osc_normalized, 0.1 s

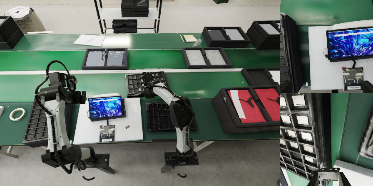R 441 -87 99, 38 7 -92, -92 -5 -39, 28. L 275 332 306, 45 1 -89, 0 -100 -1, 94. Camera -146 -5 990, 55 -2 -83, -3 -100 1

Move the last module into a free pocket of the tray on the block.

[0.044, 0.077, 0.016, 0.005, -0.034, 0.005, 0.51, 0.000, 0.000, 0.000, 0.000, 0.000, 0.000, -1.00]
